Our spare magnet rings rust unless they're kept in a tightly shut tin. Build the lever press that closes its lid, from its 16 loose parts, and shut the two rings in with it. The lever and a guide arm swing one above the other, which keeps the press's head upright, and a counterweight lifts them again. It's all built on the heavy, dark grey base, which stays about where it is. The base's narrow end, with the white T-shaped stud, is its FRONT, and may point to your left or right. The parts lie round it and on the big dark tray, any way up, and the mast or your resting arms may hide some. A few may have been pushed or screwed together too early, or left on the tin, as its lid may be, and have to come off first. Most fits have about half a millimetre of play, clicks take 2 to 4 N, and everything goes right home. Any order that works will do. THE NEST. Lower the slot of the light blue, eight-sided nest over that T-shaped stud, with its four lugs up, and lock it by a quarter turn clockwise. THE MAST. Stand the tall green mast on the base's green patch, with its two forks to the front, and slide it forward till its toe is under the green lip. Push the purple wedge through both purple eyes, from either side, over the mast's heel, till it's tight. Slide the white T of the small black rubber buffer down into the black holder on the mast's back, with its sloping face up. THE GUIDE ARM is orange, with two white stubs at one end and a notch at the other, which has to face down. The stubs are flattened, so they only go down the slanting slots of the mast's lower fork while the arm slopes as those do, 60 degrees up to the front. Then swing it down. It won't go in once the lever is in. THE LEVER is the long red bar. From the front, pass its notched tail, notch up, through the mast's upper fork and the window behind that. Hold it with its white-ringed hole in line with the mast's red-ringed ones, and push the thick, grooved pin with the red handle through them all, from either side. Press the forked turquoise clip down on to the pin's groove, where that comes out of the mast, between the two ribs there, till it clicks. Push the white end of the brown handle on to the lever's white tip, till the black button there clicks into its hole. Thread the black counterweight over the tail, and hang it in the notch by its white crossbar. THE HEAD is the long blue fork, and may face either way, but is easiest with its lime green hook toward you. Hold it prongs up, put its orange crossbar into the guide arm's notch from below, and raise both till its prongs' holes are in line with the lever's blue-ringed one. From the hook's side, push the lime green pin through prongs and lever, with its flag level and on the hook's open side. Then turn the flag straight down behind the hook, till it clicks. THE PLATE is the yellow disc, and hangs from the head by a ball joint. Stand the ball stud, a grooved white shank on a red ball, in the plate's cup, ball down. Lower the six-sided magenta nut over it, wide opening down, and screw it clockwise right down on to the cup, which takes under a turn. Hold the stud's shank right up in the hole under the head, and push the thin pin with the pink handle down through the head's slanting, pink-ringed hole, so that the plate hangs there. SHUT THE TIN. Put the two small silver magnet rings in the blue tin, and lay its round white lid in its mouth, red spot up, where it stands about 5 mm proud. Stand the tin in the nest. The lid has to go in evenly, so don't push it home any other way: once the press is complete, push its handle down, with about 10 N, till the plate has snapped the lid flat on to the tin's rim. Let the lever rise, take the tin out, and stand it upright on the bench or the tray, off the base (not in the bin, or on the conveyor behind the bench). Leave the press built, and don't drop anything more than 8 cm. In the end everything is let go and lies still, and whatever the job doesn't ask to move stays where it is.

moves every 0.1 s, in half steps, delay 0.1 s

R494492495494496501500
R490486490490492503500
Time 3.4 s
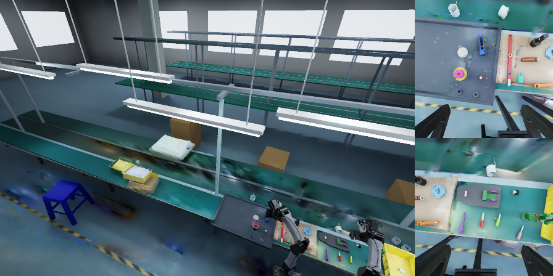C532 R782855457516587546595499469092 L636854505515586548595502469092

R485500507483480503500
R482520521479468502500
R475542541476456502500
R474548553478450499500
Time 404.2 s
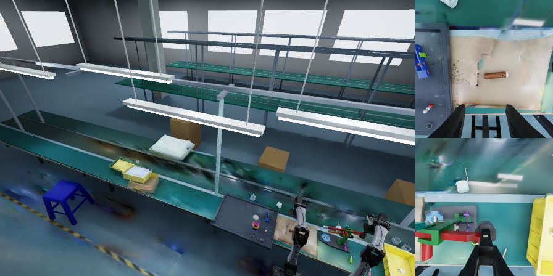C532 R820869477517591538592499460016 L692883521513596525591499460053

R496500499
R496500499
R496500499
R496500499
R496500499
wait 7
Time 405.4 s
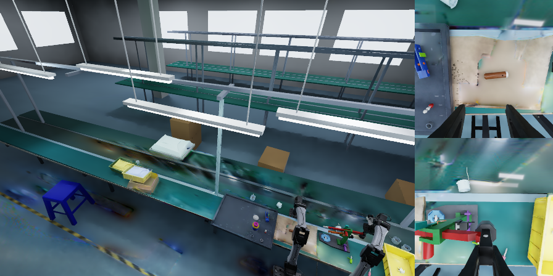C532 R820870477516591538592500460016 L692883521513596525591499460053

hold
R499502502499500502490
R495504504496500502490
R491504508
R492504511
R488506516
R484508518
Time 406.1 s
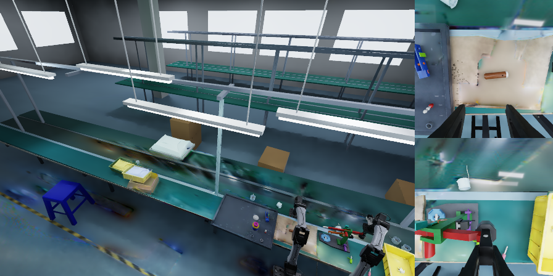C532 R819869477516592536592499460016 L692883521513596525591499460053

R483508517
R480510517
R477510518
R475510517
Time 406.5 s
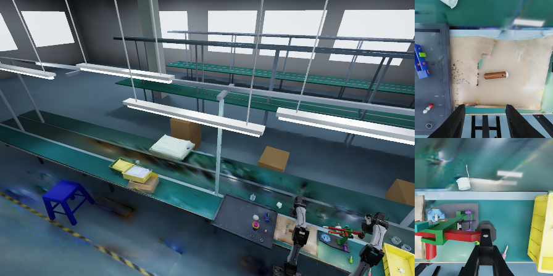C532 R817870478517592535592498460016 L692883521513596525591499460053

R483508513
R494504505
hold
hold
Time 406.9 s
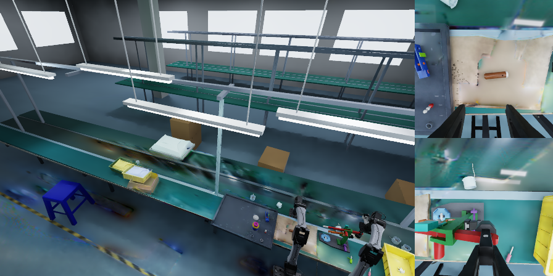C532 R814871479514593535592501461016 L692883521513596525591499460053

hold
R508502499
R511502498502504497490
R514502498
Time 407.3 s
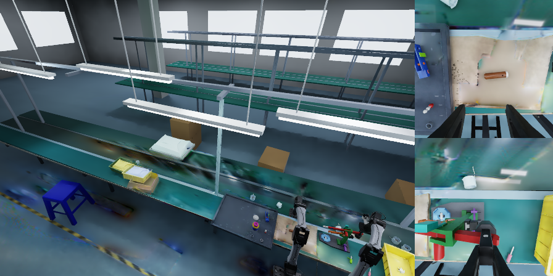C532 R814872479514593535592501461016 L692883521513596525591499460053

R514502498502504494490
R514504498502502494490
R514504498
R517506497
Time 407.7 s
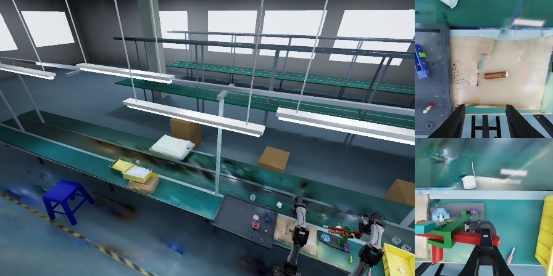C532 R814873479514593535592501460016 L692883521513596525591499460053

R517508497
R520510497
R520512497504502495490
R521516495505500494490
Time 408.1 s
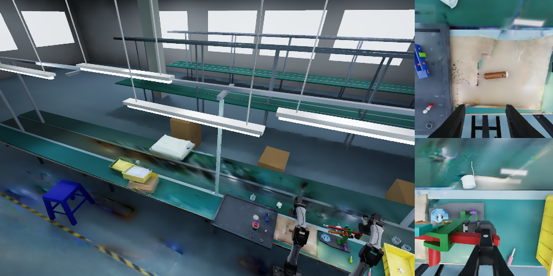C532 R814875479514593535592501460016 L692883521513596525591499460053

R520520497505500494490
R518520499505500494490
R519522501503500492490
R515522503503498492490
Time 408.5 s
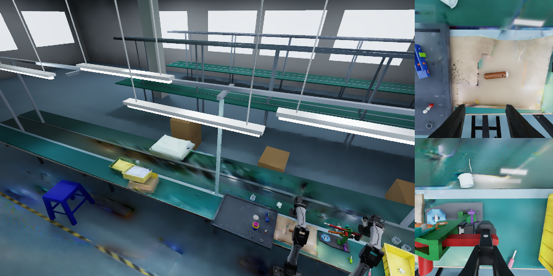C532 R815880479514593535591502459016 L692883521513596525591499460053

R515524503502498494490
R512524504502498494490
R509524504503498492490
R505524504504498495490
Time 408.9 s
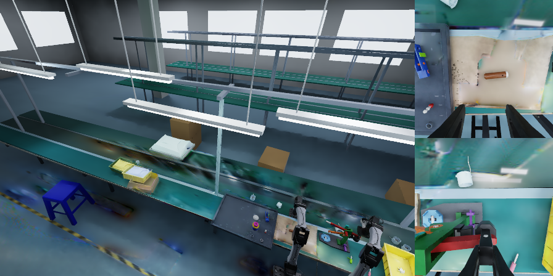C532 R815885479514593535591502459016 L692883521513596525591499460053

R501524506504498495490
R504520505506500499490
R505520504506500505490
R508516503508500509490
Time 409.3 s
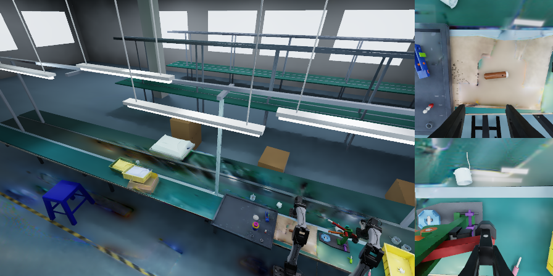C532 R814890479513593535591502459016 L692883521513596525591499460053

R508516503508500509490
R506524502505500506490
R504528501
R502524501
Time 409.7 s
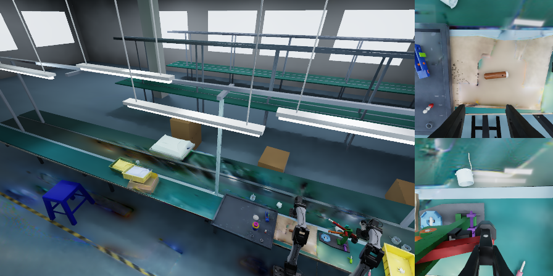C532 R815891479511592538591506459016 L692883521513596525591499460053

R500522500
R500522500
R500522500
R500522500
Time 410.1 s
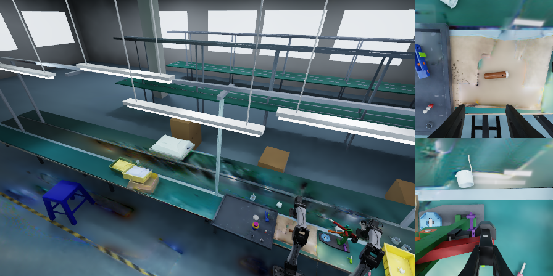C532 R815891479512591539591506459016 L692883521513596525591499460053

R498522499
R498522499
R498520499
R500520500496498505490
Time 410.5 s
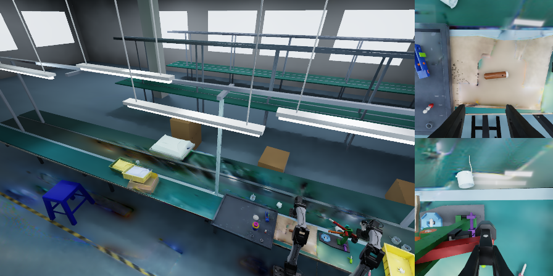C532 R815891479511591540591507459016 L692883521513596525591499460053

R498520499495500504516
R497520498495498504516
R498516496494500505514
R496508492492500504500
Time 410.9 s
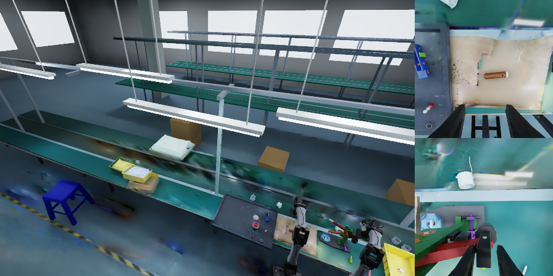C532 R815892479511590541591508459030 L692883521513596525592499460053

R496502492492500504500
R498498493492500504500
R498498493492500504500
R498498493492500504500
R496498492492500504500
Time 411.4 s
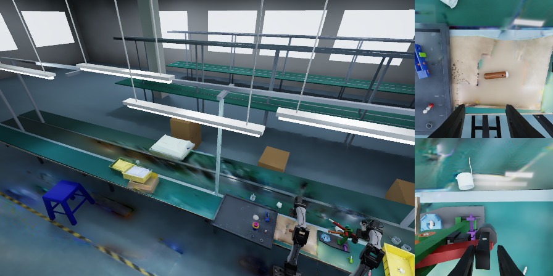C532 R816892480511590541591508459031 L692883521513596525592499460053

R494498491492500504500
R494498488492500504500
R494496488493500502500
R494498491
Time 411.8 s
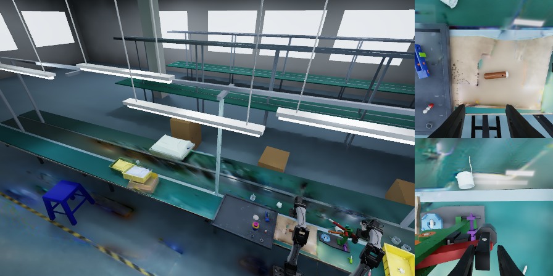C532 R816892480509591540591509459031 L692883521513596525592499460053

R498498493
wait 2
R503498500
R503498500
R503498500
hold
R500496497
R498494496499500502500
R496490492
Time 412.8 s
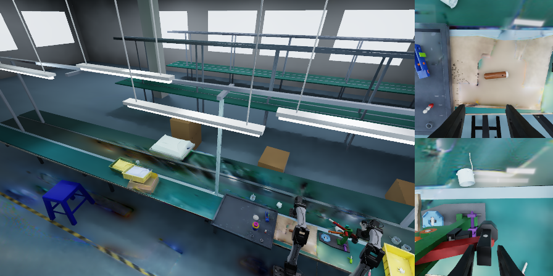C532 R815892479508592539591509459031 L692883521513596525592499460053

R496486492
R496482489
R495474486
R501458488504500498500
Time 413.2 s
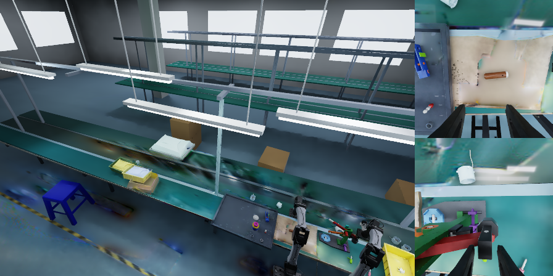C532 R814891478507593537591509459031 L692883521513596525592499460053

R509442492509500494500
R504440488517500487500
R497448480523502482500
R483468473527502480500
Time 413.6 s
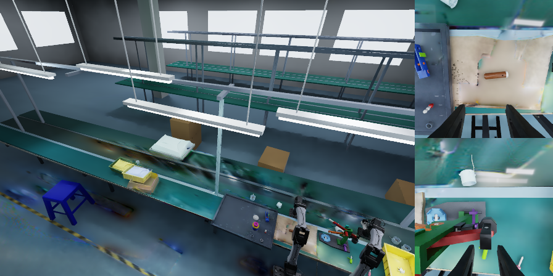C532 R814886477509592539591508460031 L692883521513596525592499460053

R480484480532502477500
R478502486535500476514
R478514489539500474514
R476522489539500474508
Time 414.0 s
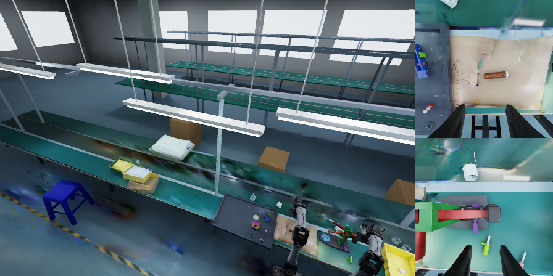C532 R807888469515588545592504460041 L692883521513596525592499460053

R474522491542500474500
R488508503539500477500
R489512504538500479500
R486518505537500480500
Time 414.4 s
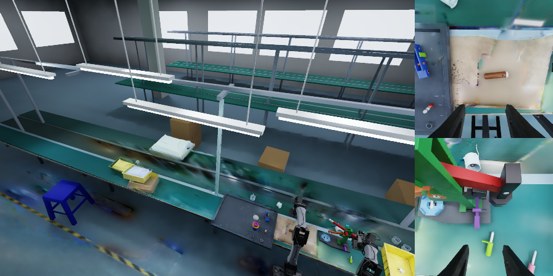C532 R800897463522583552592501461045 L692883521513596525592499460053

R483524500535500483500
R483528503533500485500
R487528510536500485500
R488534513534500488500
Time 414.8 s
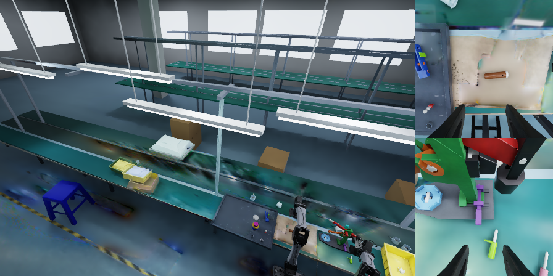C532 R796907459525578557592498461045 L692883521513596525592499460053

R493530517531500488500
R501504526530500487500
R505498531528500489500
R506500532527500490500
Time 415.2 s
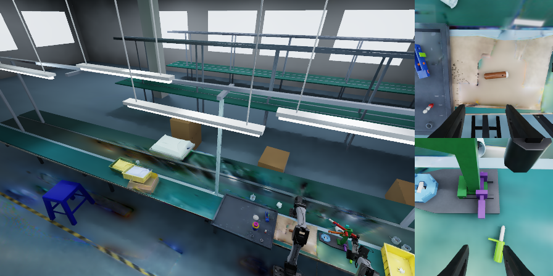C532 R793916457527575561592498461045 L692883521513596525592499460053

R504502525522500494500
R503508522518500496500
R505504524518500496500
R502502521517502497500
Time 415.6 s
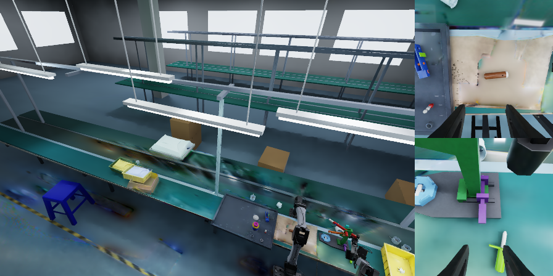C532 R793918459529572564592497462045 L692883521513596525592499460053

R501502518516502499500
R503500520517502497500
R504502518514502498500
R501506516513502500500
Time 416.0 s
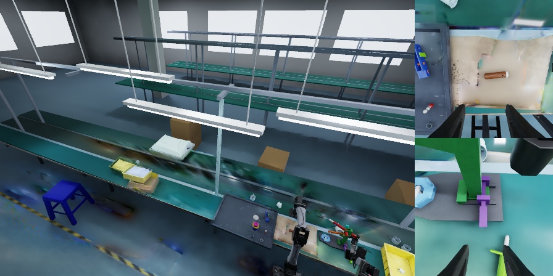C532 R793920461529571565592497462045 L692883521513596525592499460053

R501504516513502500500
R500502513513502500500
R500500510513502500500
R501496508513502500500
